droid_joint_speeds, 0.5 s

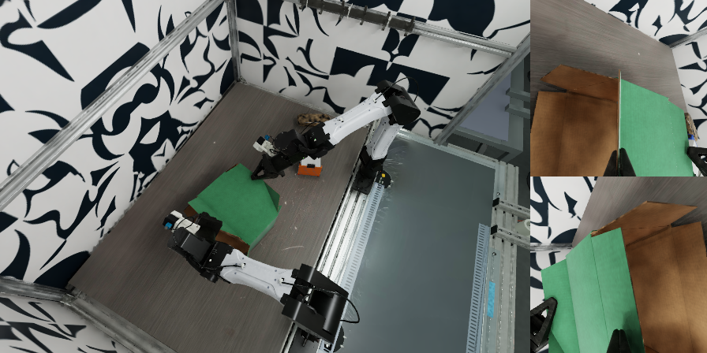R joints 39 92 56 2 -1 79, 358 -7 158, 63 54 -56, -31 -48 -82, 0. L joints 0 94 63 -12 43 -23, 425 192 175, 54 -67 -50, -18 -68 71, 3. Camera 127 384 944, 22 -45 -87, -90 -44 0

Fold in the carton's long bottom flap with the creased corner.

[0.06, 0.26, 0.01, 0.26, 0.05, 0.03, 1.00, 0.00, 0.00, 0.00, 0.00, 0.00, 0.00, 1.00]
